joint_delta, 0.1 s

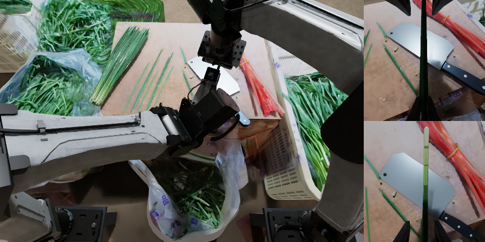R joints 33 123 112 -66 16 52, 419 -93 128, 34 -12 -93, -35 -94 -1, 33. L joints -60 108 64 -4 -30 -29, 304 -54 85, 72 -26 -64, -34 -94 -1, 11. Camera 40 11 561, 41 0 -91, 1 -100 0

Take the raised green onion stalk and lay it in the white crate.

R492517505500494488499 L500500500500500500497
